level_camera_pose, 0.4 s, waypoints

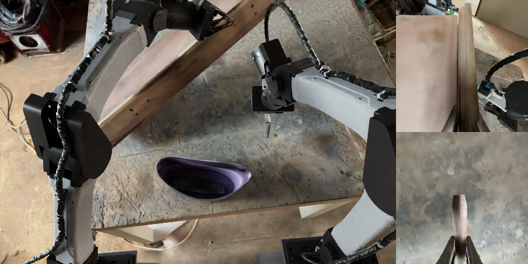R 169 649 388, 4 94 33, 100 -3 -3, 14. L 51 448 498, 87 40 30, 42 -26 -87, 18. Camera 705, -3 90 43, 100 3 0
R542662347504594533600497497014 L513612374587540530542474413018

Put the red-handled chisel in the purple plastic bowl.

R533649332489594532593499537000 L513605376589532534541482411000
